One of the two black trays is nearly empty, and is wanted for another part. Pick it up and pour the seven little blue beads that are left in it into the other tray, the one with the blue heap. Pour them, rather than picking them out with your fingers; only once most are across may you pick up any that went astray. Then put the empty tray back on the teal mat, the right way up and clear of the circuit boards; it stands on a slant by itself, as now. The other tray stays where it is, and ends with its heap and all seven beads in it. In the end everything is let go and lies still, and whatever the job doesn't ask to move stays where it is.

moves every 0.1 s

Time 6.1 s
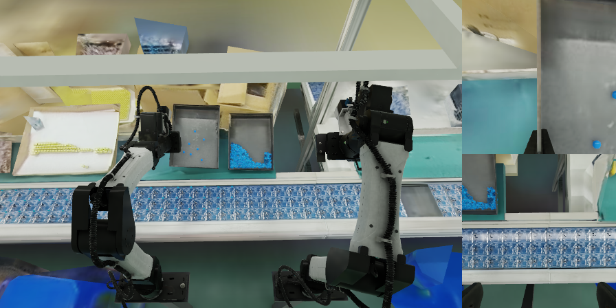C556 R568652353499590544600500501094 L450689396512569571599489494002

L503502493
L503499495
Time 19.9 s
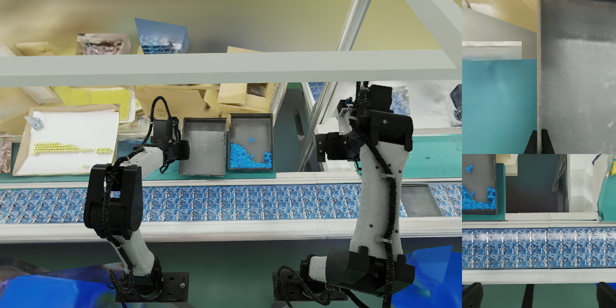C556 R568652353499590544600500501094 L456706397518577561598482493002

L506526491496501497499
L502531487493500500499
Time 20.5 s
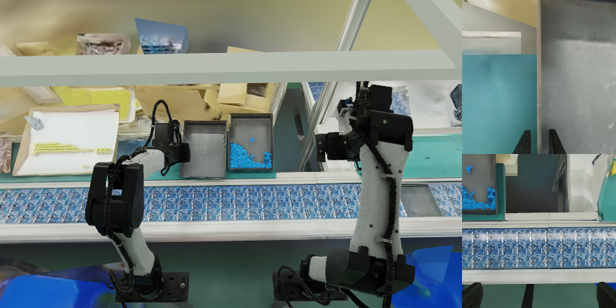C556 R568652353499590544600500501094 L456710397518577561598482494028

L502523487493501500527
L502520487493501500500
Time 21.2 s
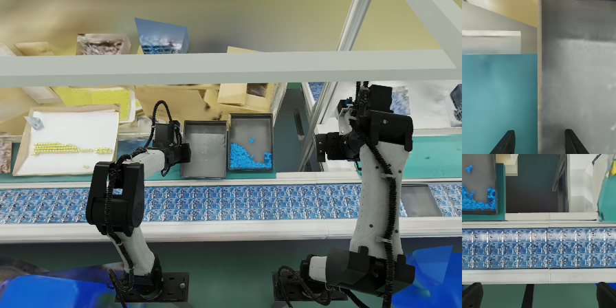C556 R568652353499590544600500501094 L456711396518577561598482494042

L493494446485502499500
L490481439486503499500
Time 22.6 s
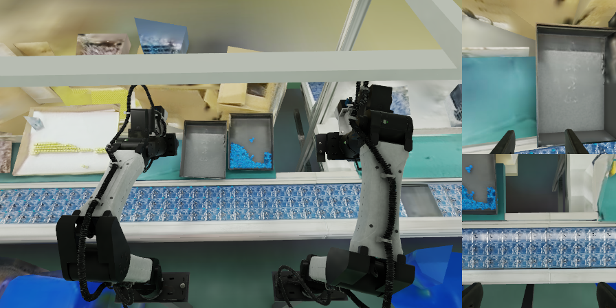C556 R568652353499590544600500501094 L451678383518575564598483493042

L501511493494500499500
L501511493494500499500
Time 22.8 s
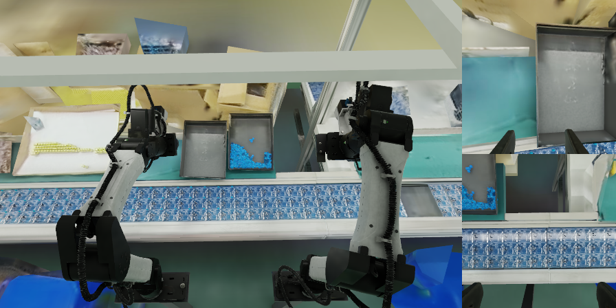C556 R568652353499590544600500501094 L451678383518575564598483493042

L501511493495500499500
L501511493494500499500
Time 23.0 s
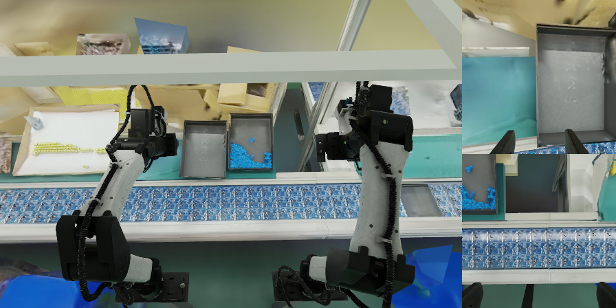C556 R568652353499590544600500501094 L451678383518575564598483493042

L501511493494500499500
L500511493494500499500
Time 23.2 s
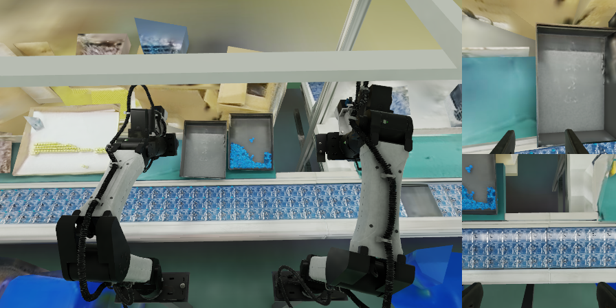C556 R568652353499590544600500501094 L451678383518575564598483493042

L500511493494500499500
L501511493495500499500
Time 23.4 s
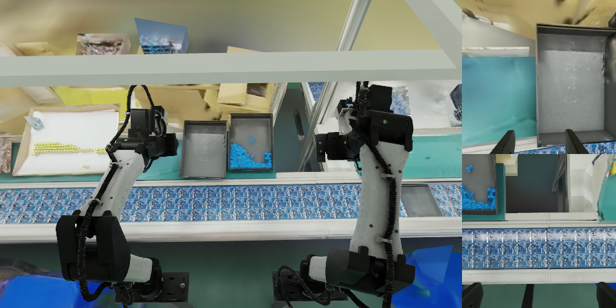C556 R568652353499590544600500501094 L451678383518575564598483493042

L501511493494500499500
L501511493494500499500
L501511493494500499500
L501511493495500499500
L500511493495500499500
L501511493495500499500
L501511493495500499500
L501511493495500499500
L501511493495500499500
L501511493495500499500
L501511493495500499500
done
